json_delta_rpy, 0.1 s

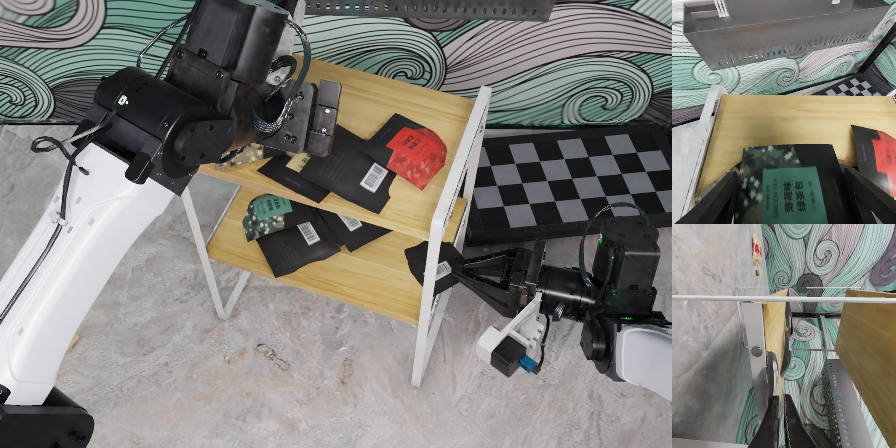R 355 -153 178, 34 93 -14, 4 13 99, 3. L 425 47 390, 75 -29 -60, -34 -94 4, 86. Camera -126 0 924, 59 0 -81, 0 -100 0

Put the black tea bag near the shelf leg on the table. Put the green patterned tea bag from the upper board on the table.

{"right": {"grip": 0.00}, "left": {"position": {"x": 0.4, "y": -0.4, "z": -0.5}, "rotation": {"roll": 0.2, "pitch": 0.0, "yaw": -0.1}, "grip": 0.81}}
